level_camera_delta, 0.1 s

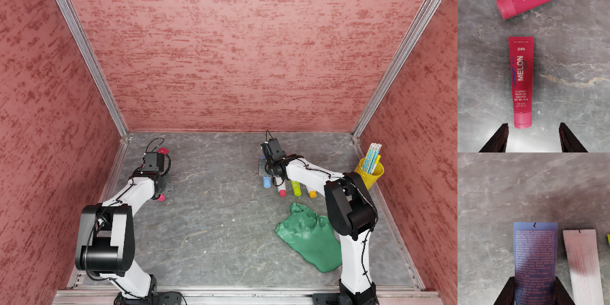R 163 829 597, -9 82 56, 99 11 0, 34. L -260 818 499, -14 87 47, 91 -8 41, 50. Camera 898, 0 77 64, 100 -1 0

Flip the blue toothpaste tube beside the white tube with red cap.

R505506498499501491466 L489515498496496508501
